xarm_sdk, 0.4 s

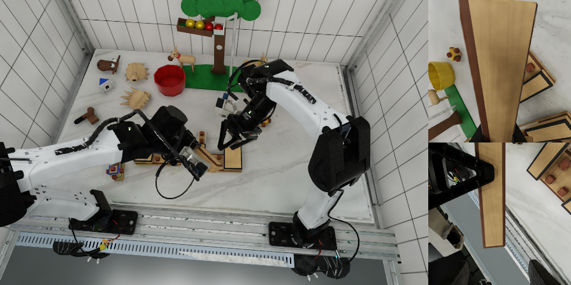R 196 -59 201, -45 52 -72, 44 -58 -69, 56. L 209 36 154, 36 -52 -77, -58 52 -62, 22. Camera -147 -41 847, 48 3 -88, 7 -100 1
right.set_servo_cartesian([196.2, -58.8, 201.3, -136.5, 2.1, 39.1])
right.set_gripper_position(516)
left.set_servo_cartesian([208.6, 36.2, 153.8, -141.1, -6.5, -137.4])
left.set_gripper_position(199)

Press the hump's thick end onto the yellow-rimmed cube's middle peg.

right.set_servo_cartesian([186.8, -57.0, 207.0, -134.4, 3.7, 39.1])
right.set_gripper_position(509)
left.set_servo_cartesian([212.9, 29.6, 166.9, -136.8, -6.2, -138.3])
left.set_gripper_position(0)
